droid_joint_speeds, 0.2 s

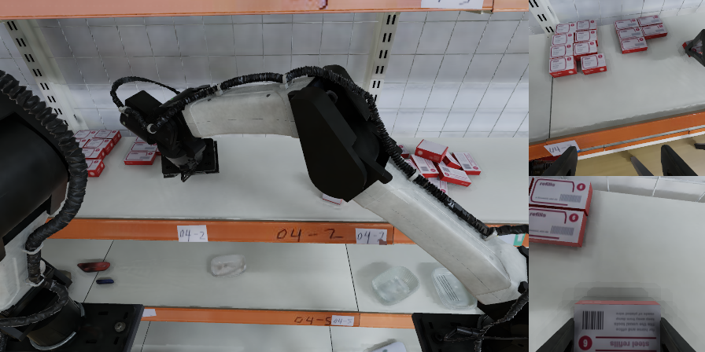R joints 63 152 134 -49 31 48, 346 180 30, 62 8 -78, 14 -99 1, 64. L joints 73 55 39 -65 50 80, 165 413 142, 76 -14 -64, -18 -98 0, 68. Camera -178 -6 473, 74 5 -67, 4 -100 -3

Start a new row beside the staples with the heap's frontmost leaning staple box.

[0.03, -0.05, -0.09, 0.03, 0.01, 0.00, 0.46, 0.01, 0.02, 0.00, 0.00, 0.00, 0.03, 0.27]
